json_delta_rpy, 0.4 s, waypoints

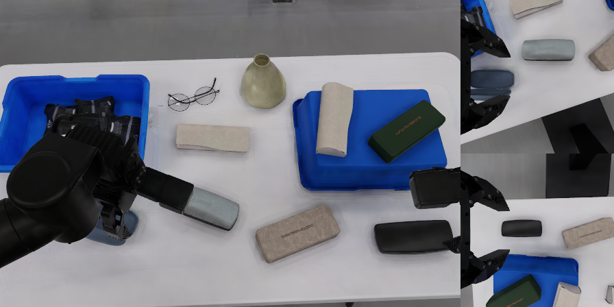R 363 -371 143, 9 1 -100, 100 3 9, 83. L 404 177 100, -1 0 -100, -93 37 1, 83. Camera 136 7 852, 46 -1 -89, -3 -100 0

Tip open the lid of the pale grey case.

{"right": {"position": {"x": 0.1, "y": -0.1, "z": 0.1}}, "left": {"position": {"x": 48.7, "y": -122.9, "z": -23.9}, "rotation": {"roll": 4.1, "pitch": 9.9, "yaw": -0.9}}}
